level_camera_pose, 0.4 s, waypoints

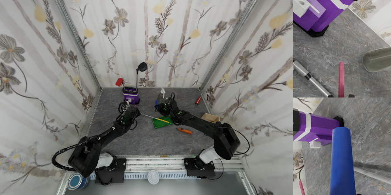R 90 714 478, -52 56 65, 62 77 -17, 24. L -75 731 469, 22 48 85, 76 -63 17, 14. Camera 897, 1 78 63, 100 -1 0
R523679369448556565562577483024 L481683367522548585576437517014

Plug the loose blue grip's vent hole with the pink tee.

R517666383436534569543590496000 L495672366541532585569428494000
